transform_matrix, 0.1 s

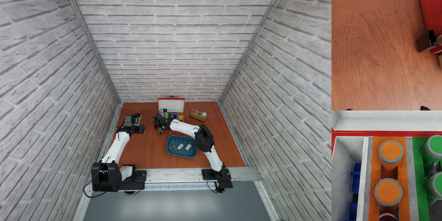R 404 63 114, 71 -4 -71, -5 -100 0, 40. L 314 262 150, 56 -18 -81, -19 -98 8, 56. Camera -124 69 906, 63 -1 -77, -2 -100 0
right matrix: 0.707 -0.047 0.706 0.404 -0.031 -0.999 -0.036 0.063 0.707 0.003 -0.707 0.114; gripper: 0.040
left matrix: 0.808 -0.195 0.556 0.314 -0.115 -0.978 -0.176 0.262 0.578 0.078 -0.812 0.150; gripper: 0.056

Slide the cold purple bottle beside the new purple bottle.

right matrix: 0.708 -0.045 0.705 0.402 -0.030 -0.999 -0.035 0.062 0.706 0.004 -0.708 0.117; gripper: 0.000
left matrix: 0.807 -0.196 0.557 0.314 -0.115 -0.977 -0.178 0.262 0.579 0.079 -0.812 0.150
